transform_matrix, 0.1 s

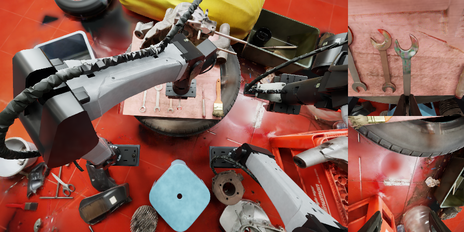R 208 -308 371, 28 -8 -96, 95 -13 28, 59. L 234 -18 291, 0 0 -100, -4 -100 0, 6. Camera 55 0 777, 20 1 -98, 2 -100 -1
right matrix: 0.150 0.950 0.275 0.208 0.988 -0.134 -0.076 -0.308 -0.036 0.283 -0.958 0.371; gripper: 0.059
left matrix: 0.999 -0.036 -0.002 0.234 -0.036 -0.999 0.000 -0.018 -0.002 0.000 -1.000 0.291; gripper: 0.006

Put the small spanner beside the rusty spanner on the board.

right matrix: 0.150 0.950 0.274 0.208 0.988 -0.134 -0.075 -0.308 -0.035 0.282 -0.959 0.371; gripper: 0.060
left matrix: 1.000 -0.027 -0.007 0.232 -0.027 -1.000 0.014 -0.028 -0.007 -0.013 -1.000 0.294; gripper: 0.000
